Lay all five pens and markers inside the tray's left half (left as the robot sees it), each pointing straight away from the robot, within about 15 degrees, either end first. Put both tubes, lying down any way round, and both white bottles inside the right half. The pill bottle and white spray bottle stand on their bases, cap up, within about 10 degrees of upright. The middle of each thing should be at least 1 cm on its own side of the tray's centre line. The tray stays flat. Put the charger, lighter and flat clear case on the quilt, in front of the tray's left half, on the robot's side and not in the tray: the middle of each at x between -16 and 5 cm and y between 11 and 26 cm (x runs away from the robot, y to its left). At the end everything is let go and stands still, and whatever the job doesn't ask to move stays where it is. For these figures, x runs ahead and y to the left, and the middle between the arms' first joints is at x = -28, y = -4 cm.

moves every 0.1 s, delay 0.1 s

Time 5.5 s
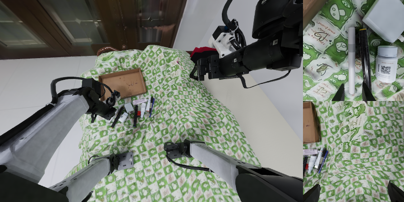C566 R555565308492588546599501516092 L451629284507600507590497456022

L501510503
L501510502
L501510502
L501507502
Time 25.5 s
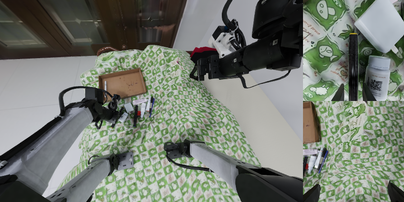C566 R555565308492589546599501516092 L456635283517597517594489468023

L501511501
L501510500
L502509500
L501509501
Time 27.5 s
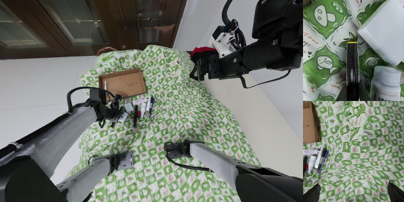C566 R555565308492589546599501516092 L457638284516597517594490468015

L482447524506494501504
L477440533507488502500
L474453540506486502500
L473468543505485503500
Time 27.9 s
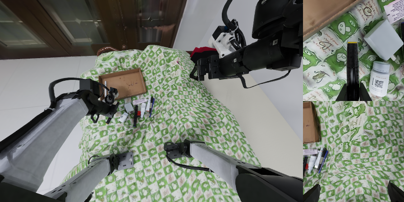C566 R555565308492589546599501516092 L452623292513597521596492474015

L475483539502485502500
L476488536500485501500
L475488538501485502500
L475488539502485502500
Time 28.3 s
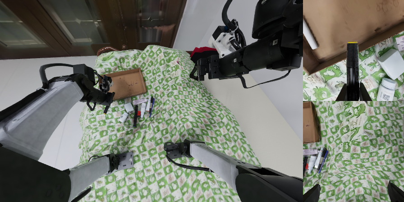C566 R555565308492589546599501516092 L446620305509597523599494485015

L475489539502485502500
L474490540501485502500
L474491539501485502500
L473494539501485502500
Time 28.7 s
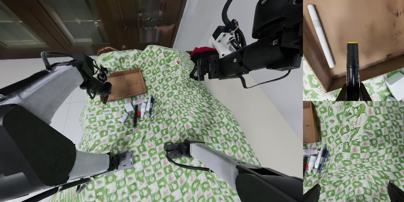C566 R555565308492589546599501516092 L441619318505597525600496496015

L472496538501484502500
L472498537500485502500
L473509531500484502500
L474519527500484503500
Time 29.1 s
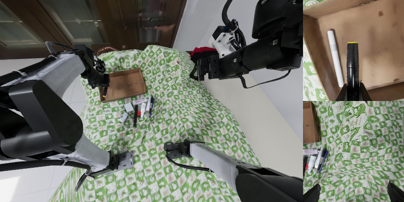C566 R555565308492589546599501516092 L436621330501597524600497507015

L477520520500485502500
L485518514501490502500
L493514510502494502500
L497512507502497502500
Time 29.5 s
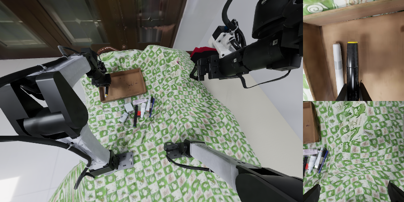C566 R555565308492589546599501516092 L433629336497597525599499516015

L500517501
L502519498
L503515498
L501512498
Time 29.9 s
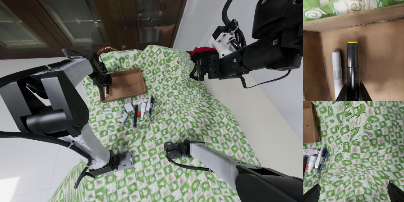C566 R555565308492589546599501516092 L433633336496597525599500517015

L499511498
L498513497
L499514496
L499514496
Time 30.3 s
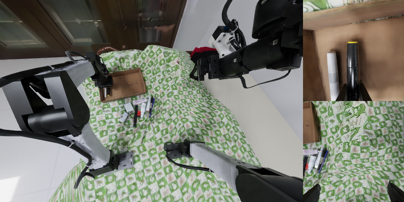C566 R555565308492589546599501516092 L433635336496596526599500517015

L499512496
L499510496
L499510496
L499509496
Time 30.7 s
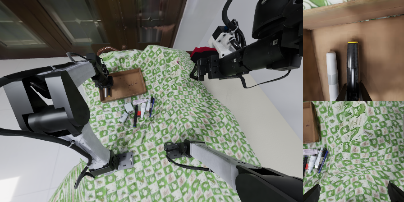C566 R555565308492589546599501516092 L433636336496596526599500517015

L499509496
L499509496
L499509496
L499509496
L499509496
L499509496
L498492504502500501514
L498476511507500502506
L498461510507500502500
L498447508507500502500
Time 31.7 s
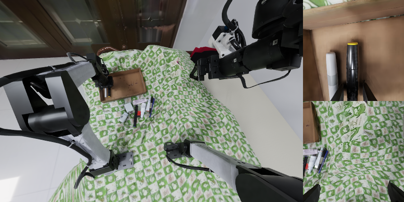C566 R555565308492589546599501516092 L434636336496596526599500517021

L506447497505501502500
L513451489505502502500
L521463478502503501500
L516477479
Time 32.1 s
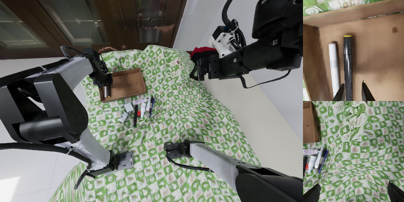C566 R555565308492589546599501516092 L439625331496597526599500514021

L516484477499501501500
L518485473499501501500
L524481468500502501500
L518479478
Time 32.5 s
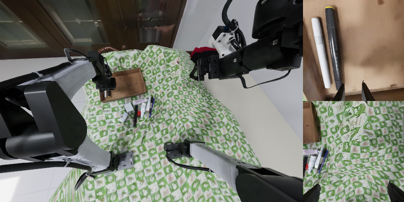C566 R555565308492589546599501516092 L445626323497598521599500511021

L517480477502500501500
L519484473500500501500
L524485467499501501500
L518484477
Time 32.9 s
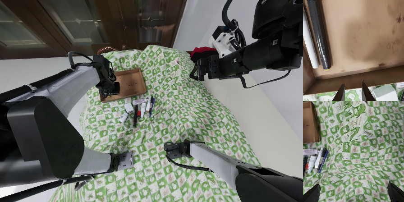C566 R555565308492589546599501516092 L453624314498598519600501507021

L517484477501500501500
L518486473500500501500
L523487467499501501500
L517487477
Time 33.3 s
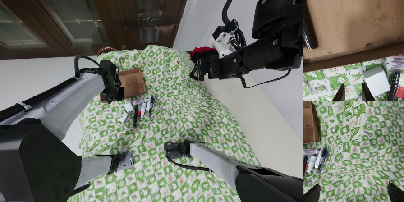C566 R555565308492589546599501516092 L460622305498599516600501504021

L517488477500500501500
L518489473499500501500
L523489467499501501500
L516488477
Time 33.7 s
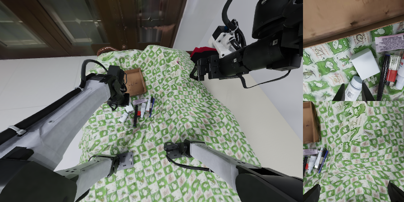C566 R555565308492589546599501516092 L468622295498599513600502500021

L516490477500499500500
L518493473498499500500
L523495467497500500500
L517494476
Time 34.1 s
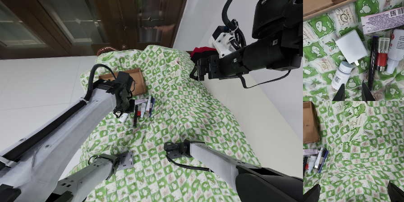C566 R555565308492589546599501516092 L476621285498600509600502496021

L515502479499498499500
L515509480498499499500
L516513480497500499500
L513507488
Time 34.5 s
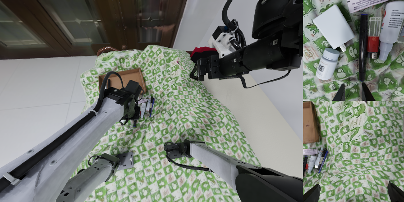C566 R555565308492589546599501516092 L480625279497600505600503494021

L508508496
L504510501502498499500
L502511501
L501511500500499501500
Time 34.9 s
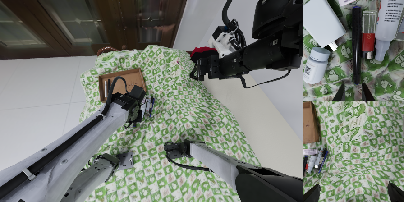C566 R555565308492589546599501516092 L482629278498600506600502494021

L501509500
L500508501
L499507501501499502500
L499507501
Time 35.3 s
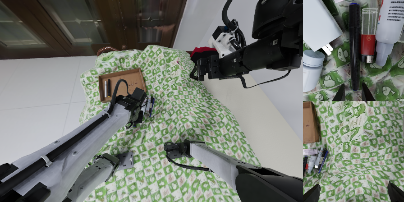C566 R555565308492589546599501516092 L483632278498600506600503494021

L499507502501499502500
L498504502
L498501501
L498499501
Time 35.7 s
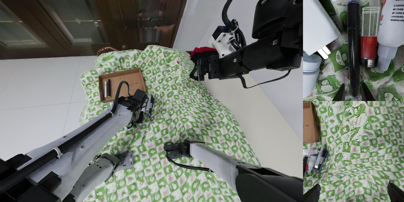C566 R555565308492589546599501516092 L483634278497600506600504494021

L498498501
L498498501
L499498501
L499498501
L499498502
L498498502
L498498502
L498498502
L498498502
L498498502
L499498502
L499498501
L499498501
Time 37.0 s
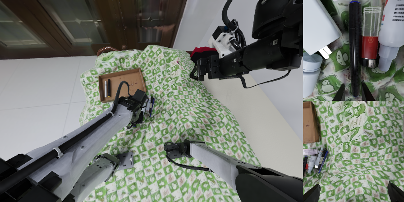C566 R555565308492589546599501516092 L483634278496600506600504494021

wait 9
L501505501501499500509
L502510502501499500509
L501514502501499500505
L500517498
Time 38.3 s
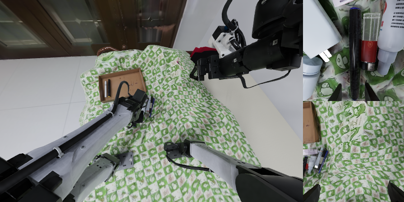C566 R555565308492589546599501516092 L483635280497599510600504496029

L499517495
L499516496
L500515496
L500516496
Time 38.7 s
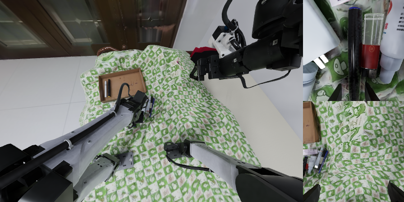C566 R555565308492589546599501516092 L483639280497599510600504496029

L500514496
L500511495
L500509495
L500509495
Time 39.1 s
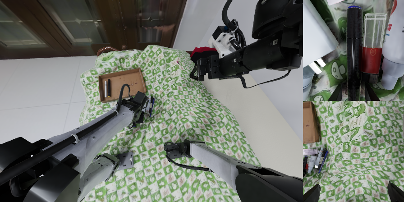C566 R555565308492589546599501516092 L483640280496599510600504497029

L500509495
L500509496
L500509495
L500508495
L500508495
L500508498499500500480
L500507500500500500480
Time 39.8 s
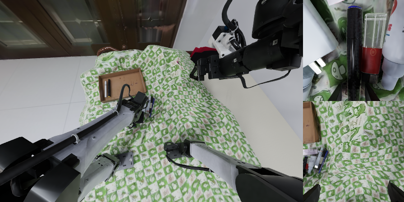C566 R555565308492589546599501516092 L482640280494599510600506497020

L505498505502500498490
L506490508503500497493
L506475508503500497493
L506460507503500497493
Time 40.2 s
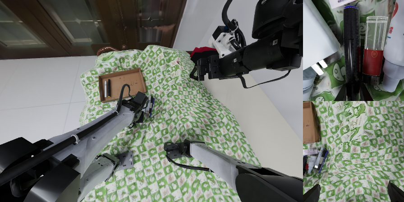C566 R555565308492589546599501516092 L483638280494599509600506497017

L500446517505498495490
L493441525506497494490
L484455533506496494490
L479471536505498494490
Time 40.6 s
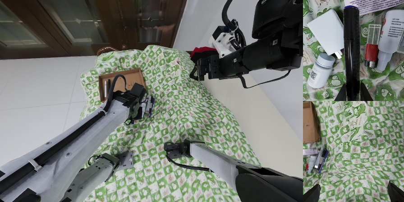C566 R555565308492589546599501516092 L479624285495599512600504503017

L477483534502500495490
L477489533501502497490
L477492534501502497490
L477492534502502497490
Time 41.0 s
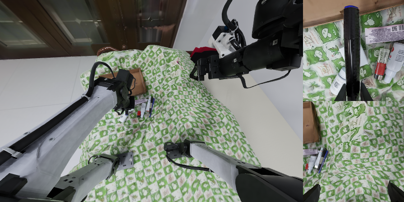C566 R555565308492589546599501516092 L470620296496599514600503508017

L476492535503502497490
L475492535503502497490
L475493536503501497490
L474494537503501497490
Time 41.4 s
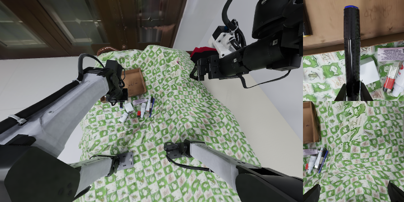C566 R555565308492589546599501516092 L461619306496599516599502511017

L474495536503501497490
L474495534502501497490
L473497534502501497490
L472500534502500497490
